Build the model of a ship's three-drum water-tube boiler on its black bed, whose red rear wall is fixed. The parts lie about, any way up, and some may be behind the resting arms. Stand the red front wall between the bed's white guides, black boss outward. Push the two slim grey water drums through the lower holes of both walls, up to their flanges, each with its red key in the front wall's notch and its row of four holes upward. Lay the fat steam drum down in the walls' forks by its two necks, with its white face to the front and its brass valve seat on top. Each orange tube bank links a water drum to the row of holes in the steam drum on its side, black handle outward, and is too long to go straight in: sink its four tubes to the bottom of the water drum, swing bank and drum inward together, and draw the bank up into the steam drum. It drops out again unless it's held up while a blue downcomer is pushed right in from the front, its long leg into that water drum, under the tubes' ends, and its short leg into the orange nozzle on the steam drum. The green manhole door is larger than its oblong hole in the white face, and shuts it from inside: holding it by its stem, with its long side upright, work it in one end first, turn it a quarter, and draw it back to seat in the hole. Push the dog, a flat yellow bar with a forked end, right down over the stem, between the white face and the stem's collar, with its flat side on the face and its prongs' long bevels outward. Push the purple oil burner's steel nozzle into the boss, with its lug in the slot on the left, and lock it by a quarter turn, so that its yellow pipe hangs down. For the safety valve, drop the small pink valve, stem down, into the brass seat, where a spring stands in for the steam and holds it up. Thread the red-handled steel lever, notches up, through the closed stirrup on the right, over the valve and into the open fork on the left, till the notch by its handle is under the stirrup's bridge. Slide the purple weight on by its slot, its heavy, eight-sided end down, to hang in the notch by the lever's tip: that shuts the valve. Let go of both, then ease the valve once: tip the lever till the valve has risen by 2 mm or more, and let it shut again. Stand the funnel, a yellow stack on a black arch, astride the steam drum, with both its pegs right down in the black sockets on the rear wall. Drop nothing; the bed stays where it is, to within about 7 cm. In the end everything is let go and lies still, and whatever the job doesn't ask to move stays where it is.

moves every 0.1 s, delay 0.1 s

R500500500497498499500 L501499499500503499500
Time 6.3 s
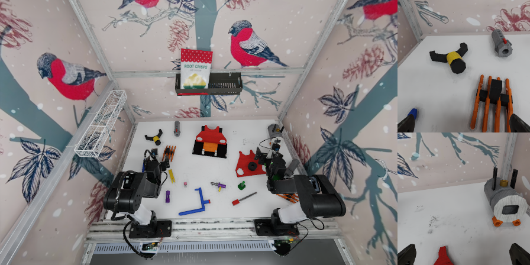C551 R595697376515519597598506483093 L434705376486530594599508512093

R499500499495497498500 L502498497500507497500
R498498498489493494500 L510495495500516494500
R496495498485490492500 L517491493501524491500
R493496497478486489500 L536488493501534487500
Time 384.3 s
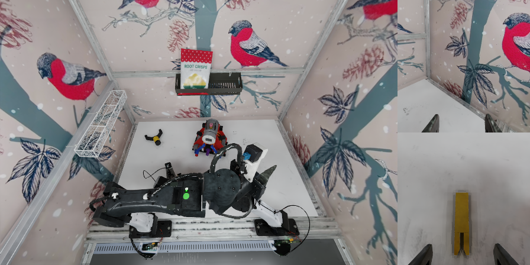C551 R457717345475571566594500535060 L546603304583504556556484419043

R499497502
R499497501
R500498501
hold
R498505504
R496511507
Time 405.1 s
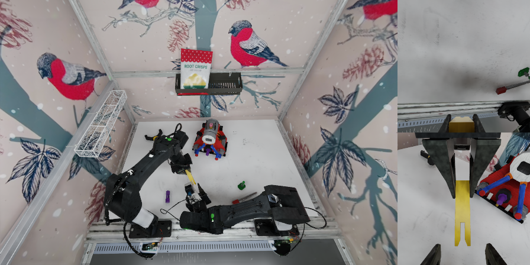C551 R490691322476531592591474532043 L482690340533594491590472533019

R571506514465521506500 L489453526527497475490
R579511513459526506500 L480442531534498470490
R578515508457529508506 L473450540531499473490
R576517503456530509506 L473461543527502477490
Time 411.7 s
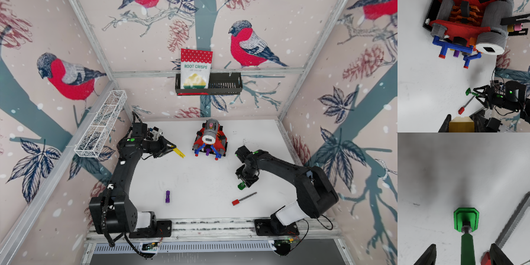C551 R556717334493600496558501418053 L465667363570562535563423512019

R501501497
R501501497
R500501497
R500501497
R501501497
R501501497
R501501497
R501501497
R500501497
R500501497
R500501497
R501501497
R501501497
R501501497
R501501497
R501501497
R501501498
hold
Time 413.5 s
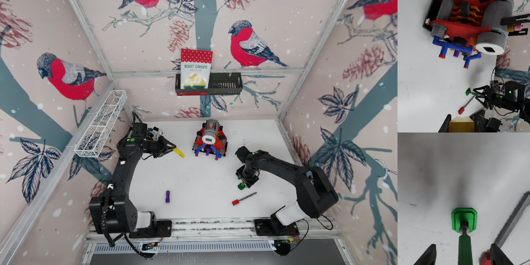C551 R557717334493600495558500418053 L465667363570562535563423512019

hold
hold
R500500499500500500460
R500500499500500500460
R500500499500500500465
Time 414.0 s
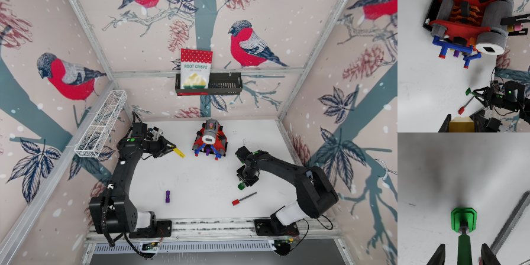C551 R557718333493600495558500418024 L465667363570562535563423512019

R500499500500500500486
R500499500500500500488
R500499500500500500488
R500499500500500500488
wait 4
R500490500
R499480500
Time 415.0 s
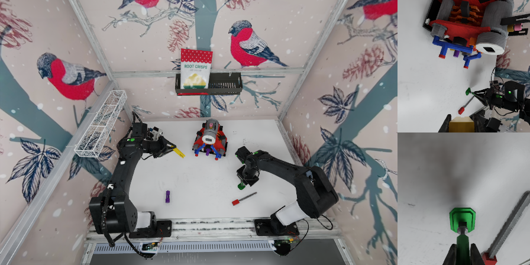C551 R557718333493600495558500418013 L465667363570562535563423512019

R486466505504496497490
R472454512509492494490
R454448518518483488490
R448451521524478481490
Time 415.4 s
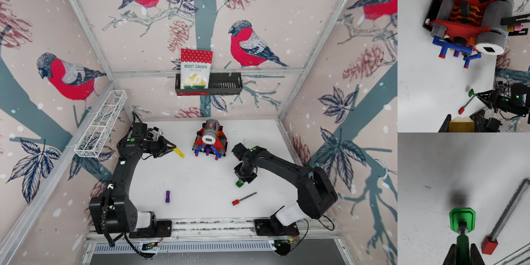C551 R550708335496600499563502422013 L465667363570562535563423512019

R447458524526478476490
R448461530529480475490
R450460537532482476490
R449457540534481478490
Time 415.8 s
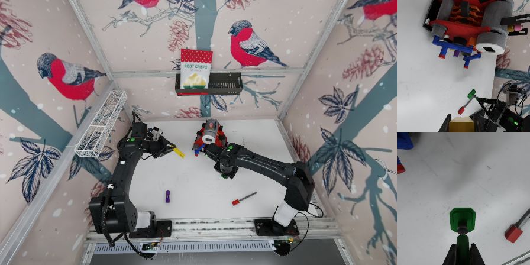C551 R528695341510597522582505443013 L465667363570562535563423512019

R451457544537481479490
R452457547540479479490
R465464549536482481490
R474468551532485484490
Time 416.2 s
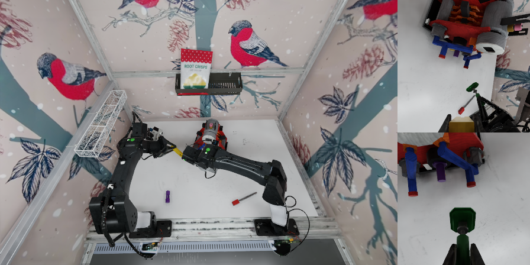C551 R509685352517583553593504463013 L465667363570562535563423512019

R489474552524491490490
R497479551517495494490
R502483545512499497490
R502486538510500499490
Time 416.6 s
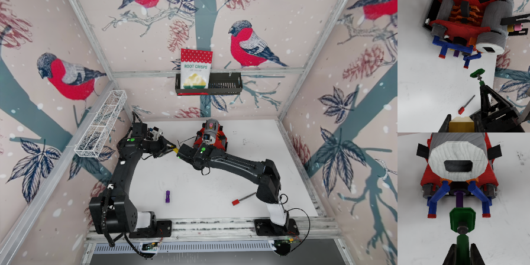C551 R507681363519571567597499474013 L465667363570562535563423512019

R497488524508499499490
R495490515508499500490
R494490511507499500490
R495491510507500500490
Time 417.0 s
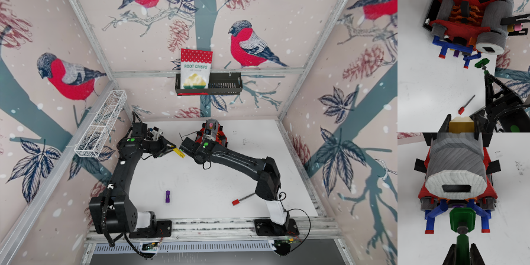C551 R508681369520570569597498474013 L465667363570562535563423511019

R496491509507500500490
R496491509507501500490
R496491509507501500490
R496491509507501500490
R496491509507501500490
R496491509507501500490
R496491509507501501490
R496491509507501501490
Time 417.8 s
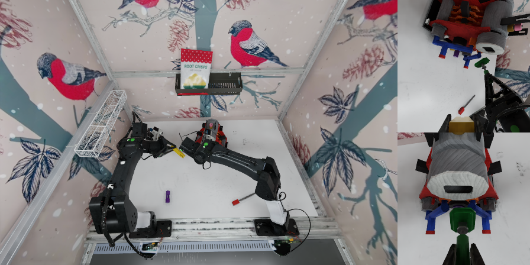C551 R508680369520569569597498474013 L465667363570562535563423511019

R496492508506500501490
R497493507505500500490
R497493506504500500490
R498493506504501500490
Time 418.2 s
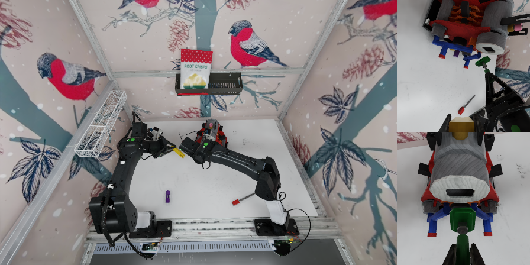C551 R508680370519568570597499474013 L465667363570562535563423511019

R498493506504501500490
R499494505504501500490
R499495505504501500490
R499495505504501500490
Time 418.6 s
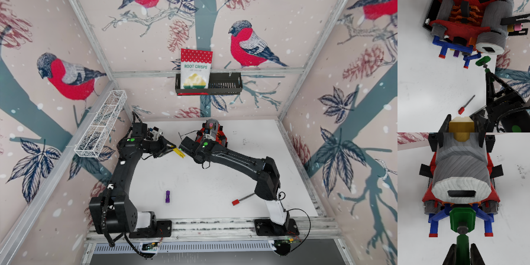C551 R507680370519568571597499475013 L465667363570562535563423511019

R499495505504501500490
R499495505504501500490
R499495505504501500490
R499496504504501500490
R498497503
R498498502
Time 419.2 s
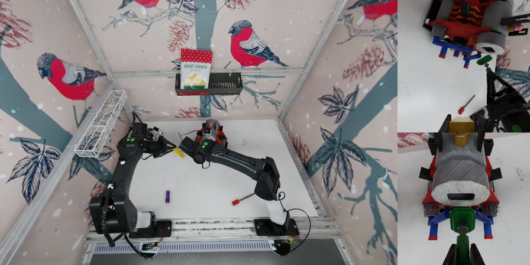C551 R508679371520566572596499474013 L465667363570562535563423511019

R498498501
R498499501
R498499501
R499501505
R500502509
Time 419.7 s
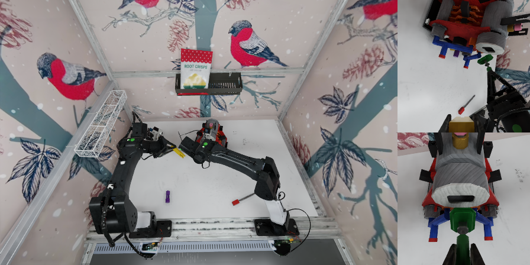C551 R508679371521566573596499473013 L465667363570562535563423511019

R501504512
R501505512
R502505510
R501505506
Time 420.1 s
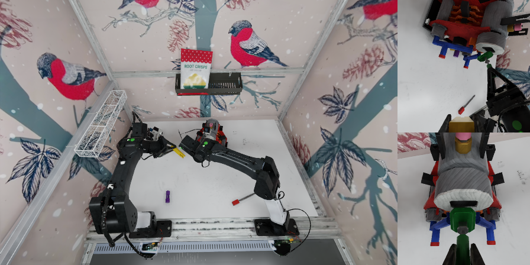C551 R507679373520565573596500474013 L465667363570562535563423511019

R500504502
R499504501
R500504501
R500504500
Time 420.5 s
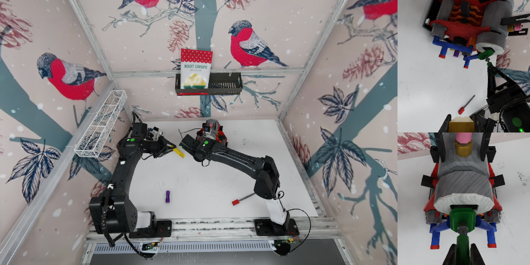C551 R507679374520565574596500474013 L465667363570562535563423511019

R500504501
R500504501
R500504500
R500504501
R500504500
R500504500
R500504500
R500504500
R500504500
R500504501
R500504500
R501504500
R501504500
R501504500
R501504500
R501504500
R501504500
R501504500
R501504500
R501504500
R501504500
R501504500
R501504500
R500503499
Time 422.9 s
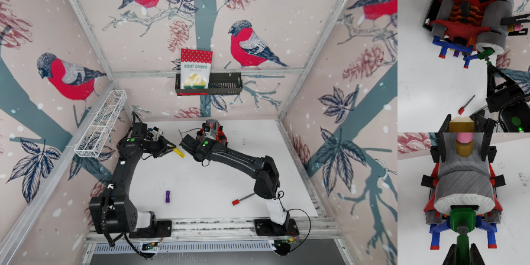C551 R507679375520565574597500474013 L465667363570562535563423511019

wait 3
R500500502
R501500504
R502499506
R502498508
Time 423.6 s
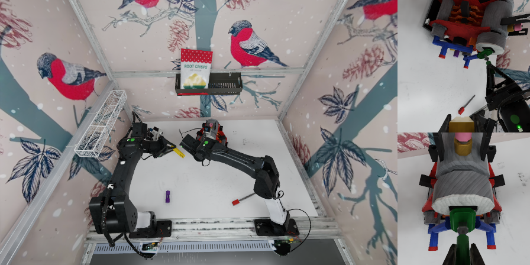C551 R508680375520565573597499474013 L465667363570562535563423511019

R501496507501499501490
R500494507
R500492506503499500490
R500490506504499500490
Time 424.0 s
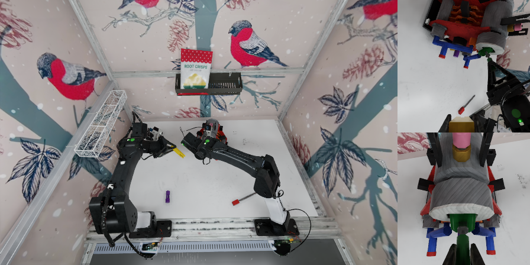C551 R509680377520565573597499474013 L465667363570562535563423511019

R499490505506500500490
R501490504507500500490
R502489503508501499490
R502487503508501500490
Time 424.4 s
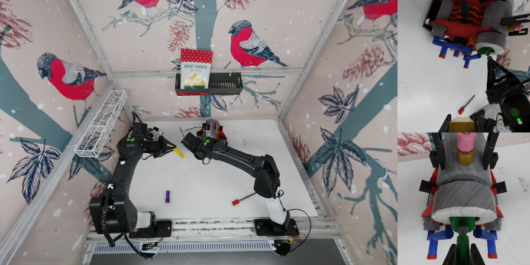C551 R509680378520563575597498475013 L465667363570562535563423511019

R502486504508501501490
R502485504509501502490
R502485504509501502490
R502485504509502502490
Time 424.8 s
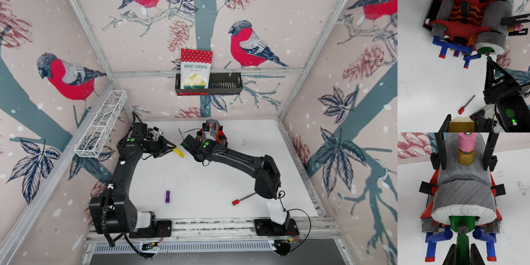C551 R509680378521559578597497476013 L465667363570562535563423511019

R502484505509502502490
R502484505509502502490
R502484505509502503490
R502484505509502503490
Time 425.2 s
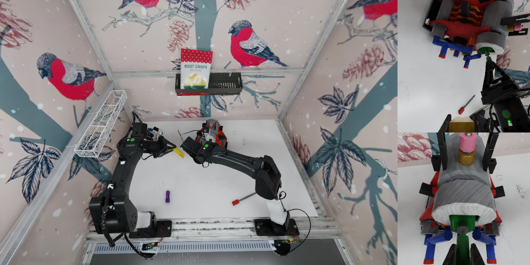C551 R508681378522556580597496476013 L465667363570562535563423511019

R502483505508502504490
R502483505507502504490
R502483505506502504490
R503483505506502505490
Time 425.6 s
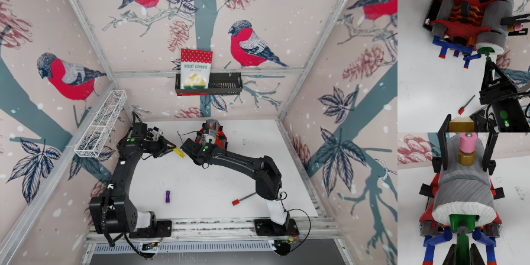C551 R508681378523554581597495476013 L465667363570562535563423511019

R503483505506502505490
R503483505506502505490
R502482505506502504490
R502482505506502504490
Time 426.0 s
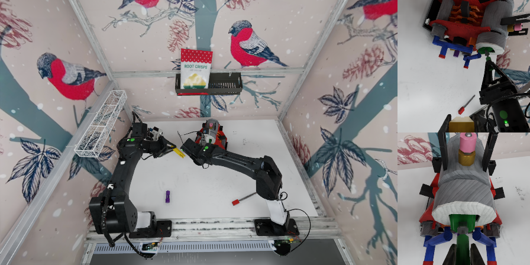C551 R508681378523554581597496476013 L465667363570562535563423511019

R502481503506502504490
R502479501506502504490
R502479502506502505490
R502479502506502505490
R502480502506502504490
R502480502506502504490
R502479502506502505490
R502480502506502504490
R502480502506502504490
R502480502506502504490
R502480502506502504490
R502480502506502504490
R502480502505502504490
R502482501504502504490
R502487500502501503490
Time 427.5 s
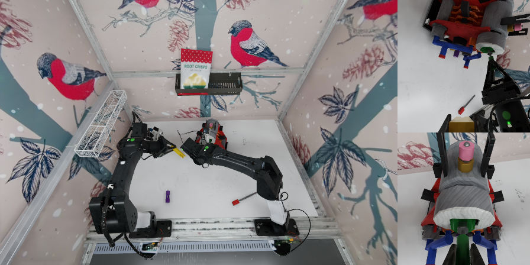C551 R509679378523551583597498475013 L465667363570562535563423511019

R501491499
R501492499
R501492499
R501493499
R501493499
R501493499
R501493499
R501493499
R501493499
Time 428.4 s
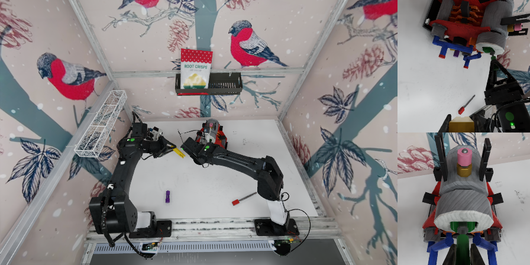C551 R509677378522550583597499474013 L465667363570562535563423511019

R501494499
R501494499
R501494499
R501495499502500501490
R501495499503500500490
R501497499504500500490
R501498500504500499490
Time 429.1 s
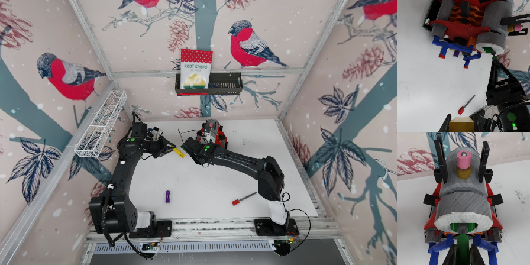C551 R509677378522550584597501474013 L465667363570562535563423511019

R502499500505500498490
R501499500505500498490
R501498500505500498490
R499498500505500498490
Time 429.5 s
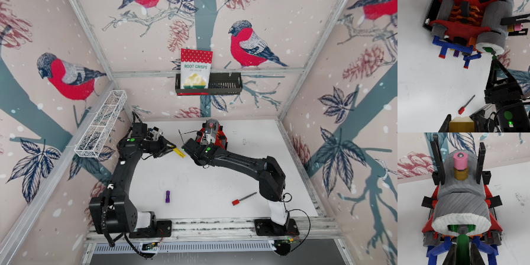C551 R510677379523547585596501473013 L465667363570562535563423511019

R499498499505500498490
R499498499505500498490
R499498498505499498490
R498497498505499498490
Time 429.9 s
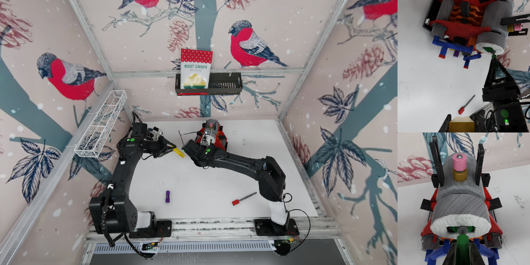C551 R510678379524544587596501473013 L465667363570562535563423511019

R498497498504499498490
R497497498504499498490
R497498498505499499490
R497498497505499499490
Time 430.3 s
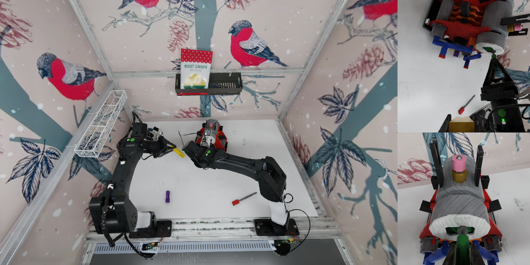C551 R510678380525540588596500473013 L465667363570562535563423511019

R497498497505499499490
R497498498504499499490
R497498498504499498490
R497497497504499499490
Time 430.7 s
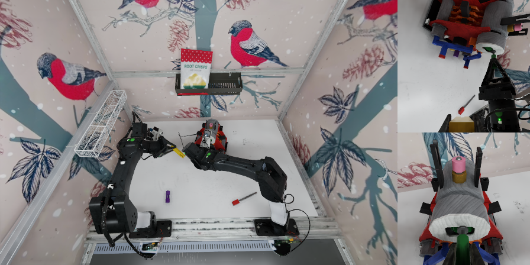C551 R510678379525536590596501473013 L465667363570562535563423511019

R497497498504499499490
R497498498504499499490
R497498497504499499490
R497497497504499499490
